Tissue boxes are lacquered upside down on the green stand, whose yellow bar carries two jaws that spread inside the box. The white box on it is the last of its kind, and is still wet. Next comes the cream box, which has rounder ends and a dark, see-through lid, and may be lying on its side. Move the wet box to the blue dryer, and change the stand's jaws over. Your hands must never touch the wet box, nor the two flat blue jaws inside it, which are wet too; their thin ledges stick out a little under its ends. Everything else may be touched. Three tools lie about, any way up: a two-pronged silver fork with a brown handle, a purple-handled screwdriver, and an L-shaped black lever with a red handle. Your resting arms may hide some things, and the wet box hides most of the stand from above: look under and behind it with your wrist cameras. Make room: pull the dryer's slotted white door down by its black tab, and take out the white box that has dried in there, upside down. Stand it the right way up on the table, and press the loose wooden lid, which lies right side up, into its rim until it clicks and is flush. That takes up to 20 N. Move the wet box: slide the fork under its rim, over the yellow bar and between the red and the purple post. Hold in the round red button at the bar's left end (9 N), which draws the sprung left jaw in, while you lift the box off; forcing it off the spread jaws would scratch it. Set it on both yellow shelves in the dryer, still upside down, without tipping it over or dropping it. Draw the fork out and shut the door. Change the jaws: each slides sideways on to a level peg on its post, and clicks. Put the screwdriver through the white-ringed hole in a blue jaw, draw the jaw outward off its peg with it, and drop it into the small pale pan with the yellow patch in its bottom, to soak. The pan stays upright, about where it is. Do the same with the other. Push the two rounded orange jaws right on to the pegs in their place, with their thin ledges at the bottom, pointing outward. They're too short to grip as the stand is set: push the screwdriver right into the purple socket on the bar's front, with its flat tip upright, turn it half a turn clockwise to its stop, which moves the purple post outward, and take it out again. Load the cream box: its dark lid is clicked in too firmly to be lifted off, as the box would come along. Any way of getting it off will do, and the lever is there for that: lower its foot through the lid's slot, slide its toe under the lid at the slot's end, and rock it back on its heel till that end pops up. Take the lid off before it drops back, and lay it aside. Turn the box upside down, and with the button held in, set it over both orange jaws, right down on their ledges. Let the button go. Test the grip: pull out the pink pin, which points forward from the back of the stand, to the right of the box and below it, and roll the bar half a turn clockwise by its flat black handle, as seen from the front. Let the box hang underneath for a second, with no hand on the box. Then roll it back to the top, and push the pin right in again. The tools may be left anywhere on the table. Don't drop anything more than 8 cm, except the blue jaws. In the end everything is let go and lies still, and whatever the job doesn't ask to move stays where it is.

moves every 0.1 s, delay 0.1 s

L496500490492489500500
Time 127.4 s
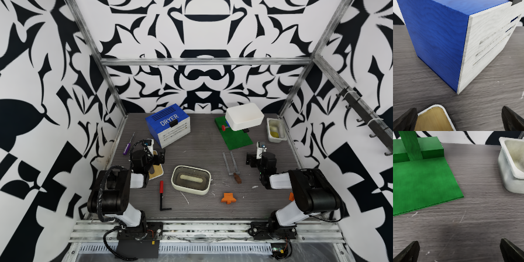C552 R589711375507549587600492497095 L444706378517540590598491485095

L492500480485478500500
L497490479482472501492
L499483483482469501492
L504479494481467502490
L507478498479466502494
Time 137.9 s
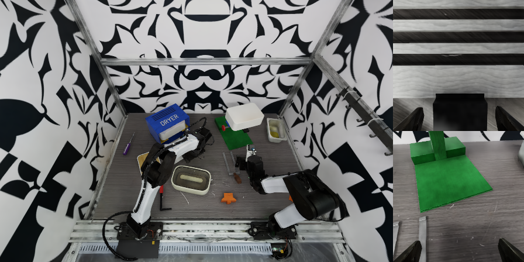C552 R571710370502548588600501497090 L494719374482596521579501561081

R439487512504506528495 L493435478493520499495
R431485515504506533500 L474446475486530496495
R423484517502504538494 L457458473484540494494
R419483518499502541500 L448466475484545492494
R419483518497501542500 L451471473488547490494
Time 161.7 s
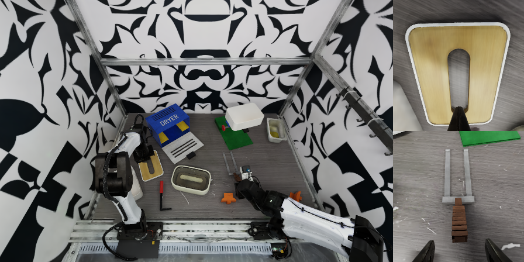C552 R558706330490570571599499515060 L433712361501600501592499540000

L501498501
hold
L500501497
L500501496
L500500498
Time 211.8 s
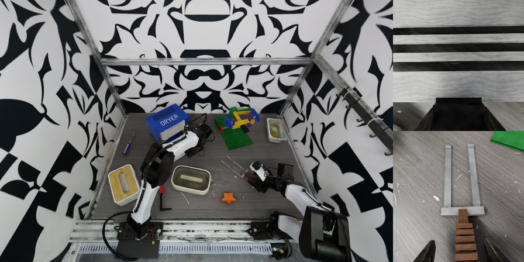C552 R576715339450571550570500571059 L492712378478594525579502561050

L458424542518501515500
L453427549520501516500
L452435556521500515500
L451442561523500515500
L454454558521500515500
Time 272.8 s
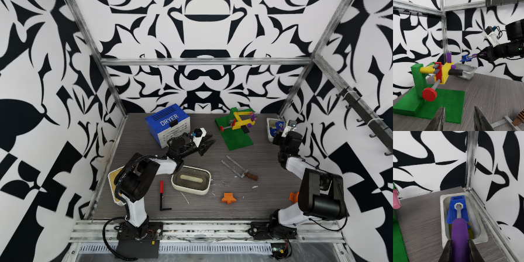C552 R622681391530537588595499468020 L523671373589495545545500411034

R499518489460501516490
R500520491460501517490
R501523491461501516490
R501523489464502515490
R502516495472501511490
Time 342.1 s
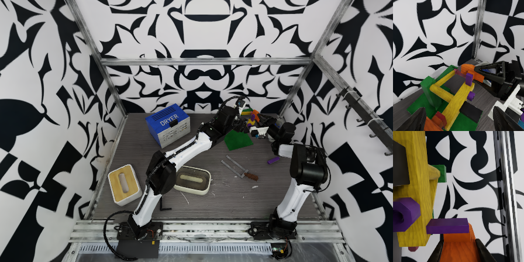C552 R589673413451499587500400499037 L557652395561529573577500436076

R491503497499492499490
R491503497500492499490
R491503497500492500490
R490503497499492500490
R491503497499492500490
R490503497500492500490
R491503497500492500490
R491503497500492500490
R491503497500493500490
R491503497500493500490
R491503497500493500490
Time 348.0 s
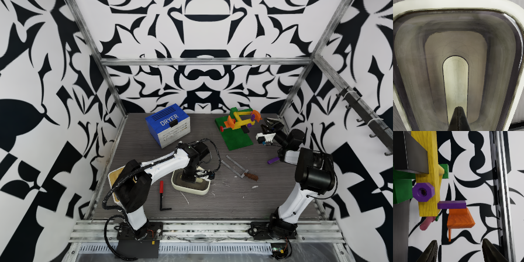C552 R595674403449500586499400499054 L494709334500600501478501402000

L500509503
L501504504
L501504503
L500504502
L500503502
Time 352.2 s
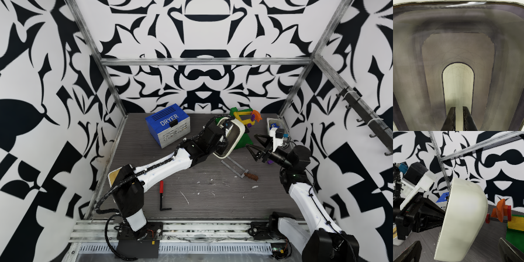C552 R562651356424500565563525573091 L535664367554552566574508433010

R498502501496500503500 L512452506511498483525
L511455505511499485525
L511456504511499486525
L511457504511499487525
L510459503510500488525
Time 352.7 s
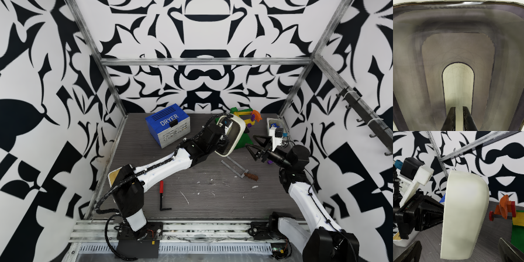C552 R561651356424500564561532572091 L537660369556547569577503436010

L509463502509500489525
L506469502508500491525
L503477502506500493525
L501483501504500495525
L500487500503500497525
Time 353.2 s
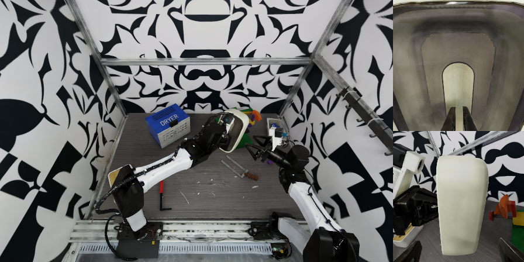C552 R561651356424500565561533572091 L539653370559537571577501436010

L499491499502500498525
L498493498501500499525
L498495498500501500525
L499498499500501500525
L500501499500501501525
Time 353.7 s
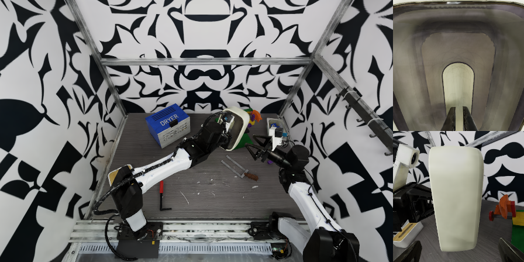C552 R561651356424500565561533572091 L539650370560534572577500436010

L500504500499501501525
L500505500499500501525
L500504500499501501525
L500504500499500501525
L500504500499500501525
L500504499499500501525
L500504500499500501525
L500504500499500501525
R493496509501502501500 L500504500499500501525
R487491519502505501500 L500504500499500501525
R482491523502504501500 L500503500499500501525
R484489526502505501500 L500502500500500501525
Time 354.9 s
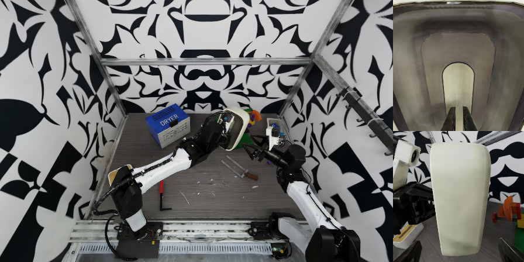C552 R557652358423500564561533572091 L539650370560534572577500436010

R486490522502503500500 L501502500500500500525
R485493518501501500500 L501501500500500500525
R491494513 L501500500500500500525
R497494510 L501501500500500500525
R501492507502502500500 L501501501500500500525
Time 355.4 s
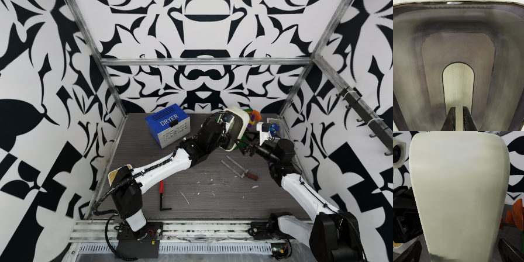C552 R550652363423501564561534572091 L539650369560535572577500436010

R502491506503502500500 L501501500500500500525
R501491506 L501500500500500500525
R501491505 L501501501500500500525
R500493504 L501500501500500500525
R500496502 L501500500500500500525
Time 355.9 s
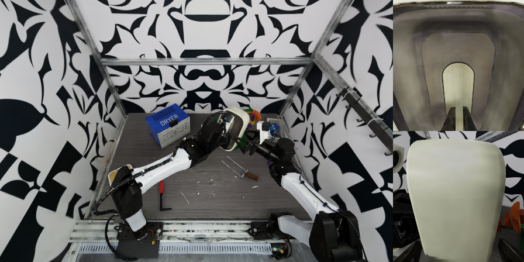C552 R550651364424500565562533571091 L539650369560535572577500436010

L501500500500500500525
L501500500500500500525
L501501500500500500525
R500500500500500500476 L500501500500500500525
R500500500500500500476 L500501500500500500525
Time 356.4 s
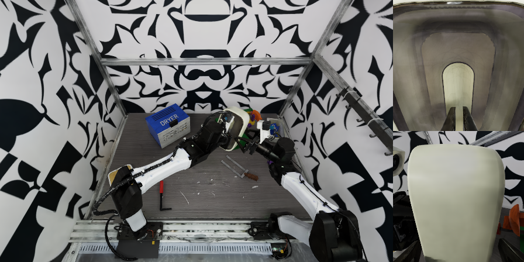C552 R550650365425500566562533571086 L539650369560535572577500436010

R500500500500500500486 L500501500500500500525
L500501500500500500525
L500501500500500500525
L500501500500500500525
R500500500500500500460 L500501500500500500525
R500500500500500500460 L500501500500500500525
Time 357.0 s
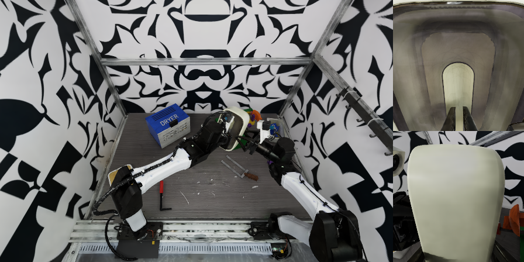C552 R550650365425500566562533571069 L539650369560535572577500436010

R500500500500500500460 L500501500500500500525
L500501500500500500525
L500501500500500500525
L500501500500500500525
L500501500500500500525
L500501500500500500525
L500501500500500500525
L501501500500500500489
L500502500500500500489
L500502500500500501492
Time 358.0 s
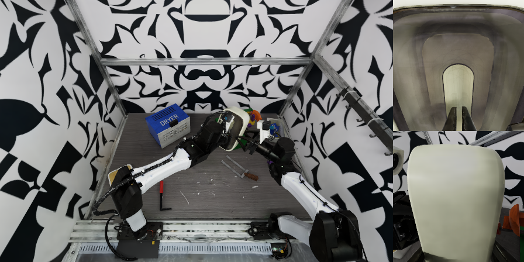C552 R550651365425501566562534571069 L539649370560533573577500436004

R500495499 L498510499497500503500
R500492498504499500490 L497513498496500504500
R500492498504499500490 L500500500500500500500
R500492498504500500490 L500500500
R500492498504500501490
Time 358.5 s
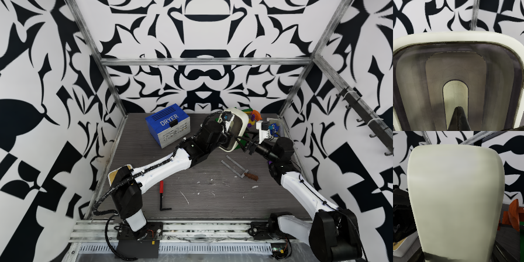C552 R550652365425502566562535570069 L540647370561531573577499436000

R500492498504499500490
R500493498
R500496498
R501497499
R500497499
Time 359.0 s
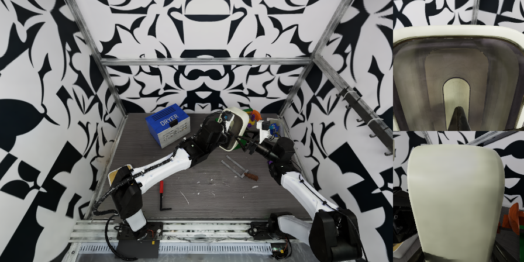C552 R550651365425500566562533571069 L540647370561530573577499436000

hold
hold
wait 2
L490503487498500502500
L480504474497500504500
L469499460496503503514
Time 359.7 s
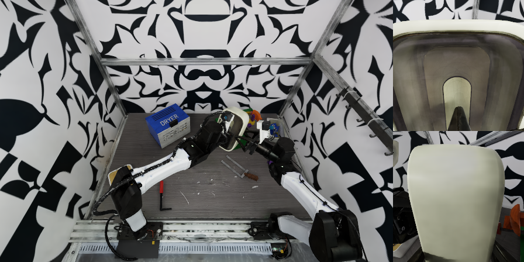C552 R550650365424500565562533572069 L539648369561531573577499436000

L462490453496506501507
L460488451494513498510
L463495449492519498500
L469502455490525497516
L471506463489527497512
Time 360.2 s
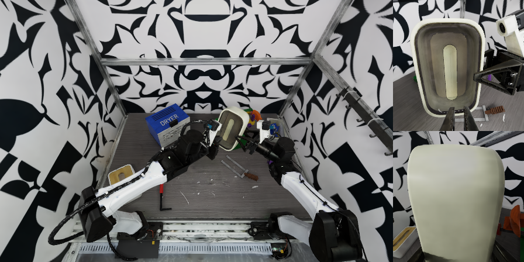C552 R550650365424500565562532572069 L526641352569530566570496429012

R489502492498497500490 L482501475491526496512
R478503484496493500490 L492495481493525496506
R473503479496491500490 L504491490495524495506
R473503479497491500490 L510487499497522494500
R478504482497492500490 L514488508497518494500
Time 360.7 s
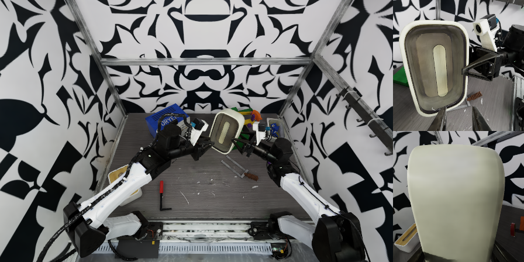C552 R544649360419500559556533576069 L517638346586528542548484414031

R479506484497493500490 L515492512497514495500
R483505488497494500490 L510499508497509498500
R486504491498496500490 L504502504498504500500
R493504496
R497504498 L499500502
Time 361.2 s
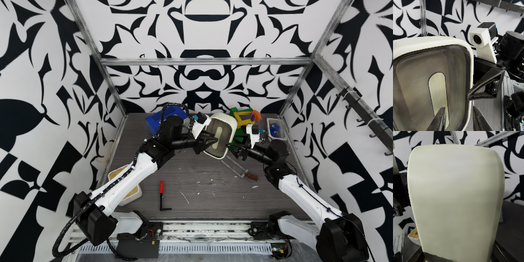C552 R536648354414500551548532581069 L521637349591526531537478409031

R499504500 L499500502
R500504501 L499500502
R500505501 L499500502
R500505501 L499500502
R500505501 L499500502
R500504501
R500504501
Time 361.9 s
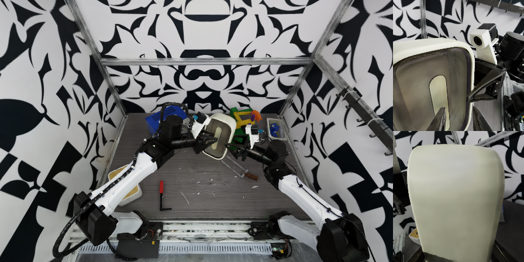C552 R536648354414500551548533581069 L520637349592526530536478409031

R500504500 L501502501
R500503500 L500502501
R500503500 L500502500
R500503500
R500503500
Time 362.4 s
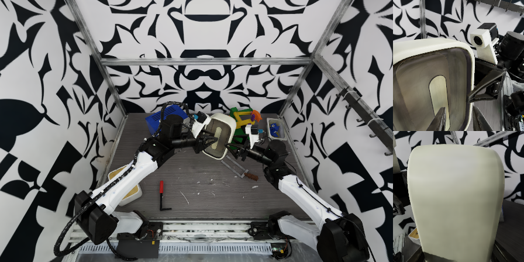C552 R536649354414500551549533581069 L521637349592527530536478409031

R500503500
R500503500
R500502500
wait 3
L506503504
L512507508498499500500
L517508510
L519506511
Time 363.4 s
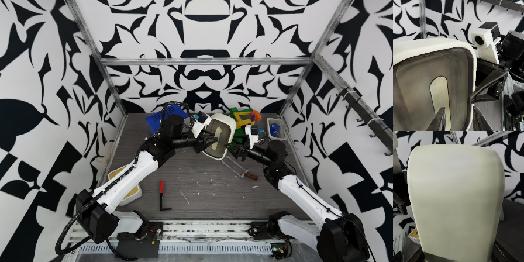C552 R536649354414501551549533581069 L521638350591527530536478409031

L519500509
L518495508502499497500
L518494508502499497500
L518496508502499497500
L514496506
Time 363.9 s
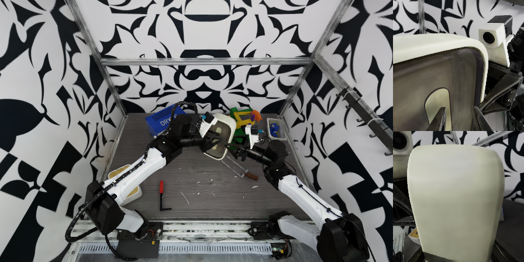C552 R536649354414501551549533581069 L528642353591529529536477410031

L509495504
L505493504
L504493503
L504494503
L503495502
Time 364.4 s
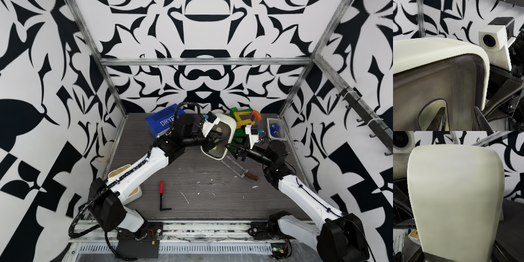C552 R536649354414501552549534581069 L530642354591528529536477409031

L502497502
hold
hold
hold
L500499500
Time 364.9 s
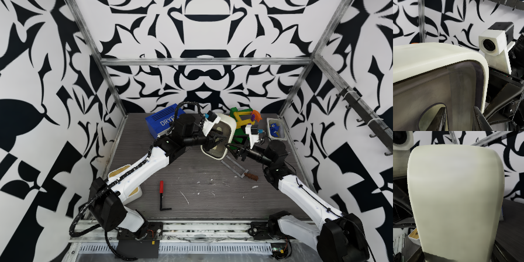C552 R536649354415501552549534580069 L530641354592527530536477410031

hold
L498500500500500500492
L498500501500500500492
L498500501500500500470
L498500501500500500472
R498500498 L499501500500500501476
R497500497 L499501500500500501478
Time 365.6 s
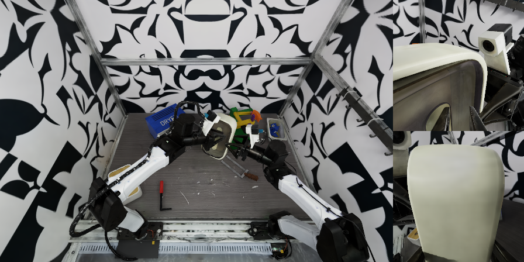C552 R537649355415501553550534580069 L530641355592527530537476410023

R497499497 L499501500500500501478
R497500497 L499501500500500501478
R498500497 L497500499501494502490
R498500497 L496499498502488504490
R498499497 L495499496503482506490
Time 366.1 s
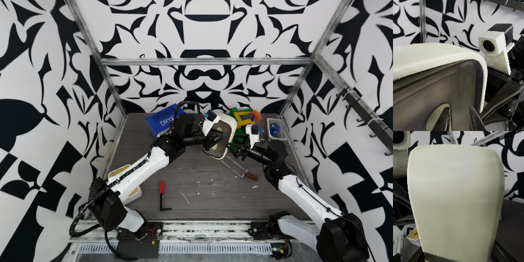C552 R537649355415501553550534579069 L530641355591527532538477411023

R497499497 L493499496503479507490
R497499496 L493499497503480506490
R498500497 L492500497503482505490
R498501497 L493500497503480505490
R499502499 L494501498503478506490
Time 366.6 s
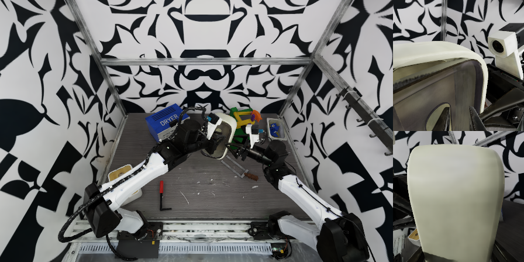C552 R536649354415500552549534580069 L529640353580532551558484420023

R500503500 L494502500503477506490
R501503501 L494502501503478506490
R501503502 L494502501503478506490
R501503502 L494502502503476506490
R502503503 L495502503503477506490
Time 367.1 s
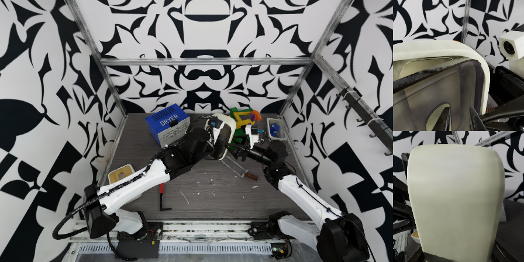C552 R535648353413500550547534581069 L528639351563535570576493435023

R502503504 L495502503503478505490
R502501502 L495501503501485502490
L495500502500491501490
L490500505500496500490
L486501507499499499490
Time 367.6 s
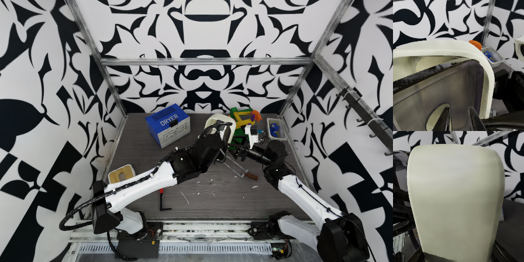C552 R535649354414501552549533581069 L527639352546536581587500451022

R502500501 L481501508499501499490
R502499501 L477501509499503498490
R502498501 L469497504499504498490
R502497502 L461494501500505498490
R502496502 L458491496499506497490
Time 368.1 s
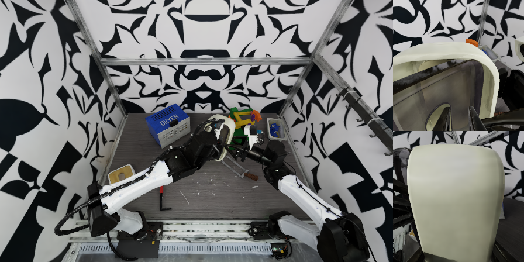C552 R535650354414502551548534581069 L523639353551537578584497446022

R503497503 L464491487499512496490
R503497503 L475494480498516497490
R502498503 L481502479497517499490
R502498502 L491508483496513501490
R502499502 L497513487496509502490
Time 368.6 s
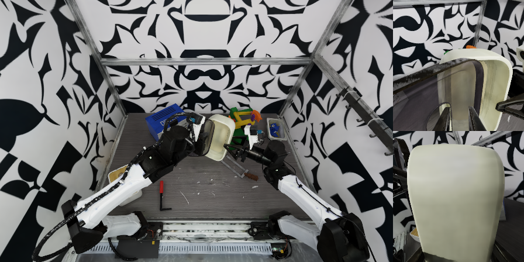C552 R535649353413501550547533582069 L510632352560531573579492439022

R501500502 L500514491496506503490
R501500502 L498514494497504503490
R501500502 L497512495498502502490
R501500502 L496511496498501502490
L495509497
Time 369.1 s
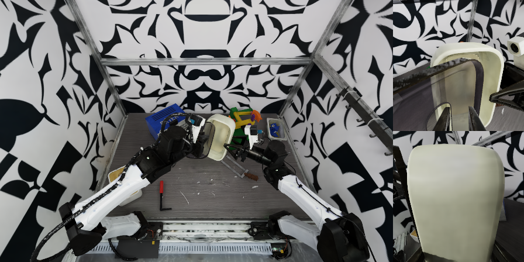C552 R535649353413501550547533581069 L511634349564534569575491434022

L496502498
L497499499
L499499499
hold
hold
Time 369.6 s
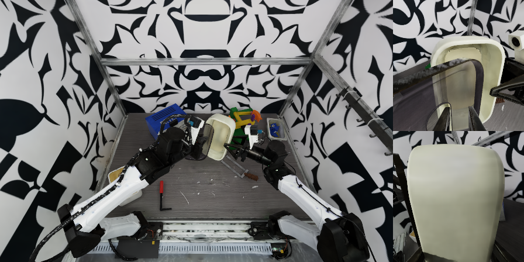C552 R535649354414501551548533581069 L510635349564535568575491434022

hold
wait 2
R511501500509505493490 L504518500492502499490
R521501500517509485490 L507536500483505498490
R529497499525512480490 L508555502474506498490
R530497497527513477490 L510568503468506498490
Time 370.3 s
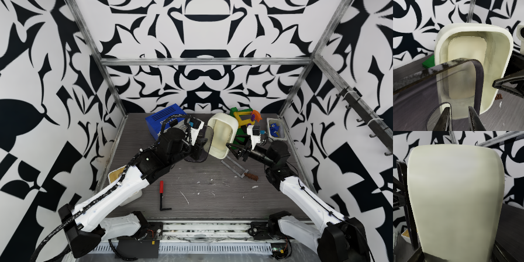C552 R539647354417500556554523581069 L510640349566539565573486434022

R528501500527512476490 L509578501463505497490
R527505503525512475490 L507583499459504496490
R526509506523513474490 L504580499458502493490
R526509506523513473490 L503576500458500491490
R526508506522513472490 L501572497459498491490
